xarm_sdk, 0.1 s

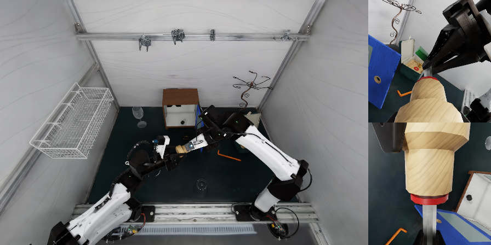R 243 -12 290, 26 40 -88, 80 43 43, 12. L 201 70 278, 44 -90 -1, -81 -41 41, 55. Camera -130 65 883, 64 -1 -77, -1 -100 1
right.set_servo_cartesian([243.3, -12.1, 289.9, 153.9, -11.7, 123.8])
right.set_gripper_position(105)
left.set_servo_cartesian([200.9, 70.2, 278.2, 91.8, -65.6, 24.7])
left.set_gripper_position(491)

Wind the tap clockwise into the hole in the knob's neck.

right.set_servo_cartesian([242.6, -13.0, 288.0, 154.5, -11.3, 123.9])
right.set_gripper_position(0)
left.set_servo_cartesian([201.9, 70.9, 280.4, 91.2, -55.1, 25.8])
left.set_gripper_position(122)
